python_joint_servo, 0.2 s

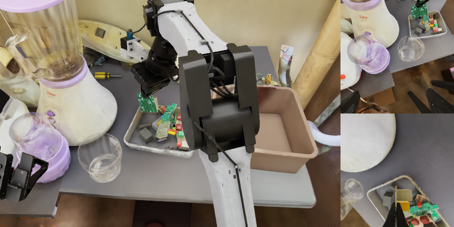R joints 14 133 121 -73 -19 -26, 448 26 106, 1 34 -94, 65 -72 -25, 2. L joints 50 63 60 -72 38 65, 208 227 215, 60 -24 -76, -36 -93 2, 94. Camera -57 -20 665, 62 -2 -78, -3 -100 0
right.servo_j([0.239, 2.316, 2.115, -1.273, -0.323, -0.451])
right.gripper.move(0.002)
left.servo_j([0.874, 1.102, 1.043, -1.262, 0.667, 1.143])
left.gripper.move(0.094)

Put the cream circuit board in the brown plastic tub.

right.servo_j([0.240, 2.283, 2.198, -1.347, -0.319, -0.430])
right.gripper.move(0.000)
left.gripper.move(0.095)
